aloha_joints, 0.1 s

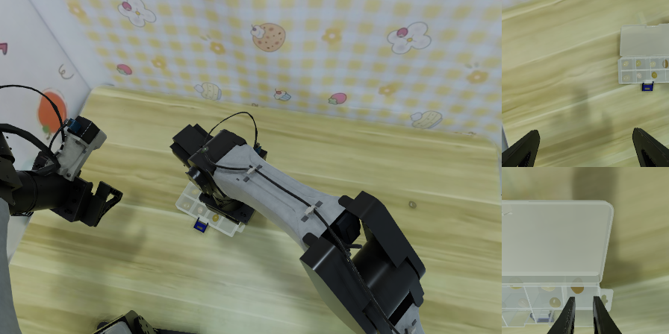R joints 51 127 101 -64 0 74, 266 99 35, 0 -1 -100, -39 -92 1, 19. L joints 37 74 64 -65 24 56, 250 329 169, 43 -19 -88, -38 -92 1, 92. Camera 61 10 723, 40 9 -91, 11 -99 -5
[0.639, 1.300, 1.116, -1.128, 0.419, 0.972, 0.99, 0.891, 2.210, 1.755, -1.119, -0.001, 1.288, 0.21]

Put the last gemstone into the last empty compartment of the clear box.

[0.639, 1.300, 1.116, -1.128, 0.419, 0.972, 1.00, 0.839, 2.049, 1.653, -1.091, -0.008, 1.233, 0.20]
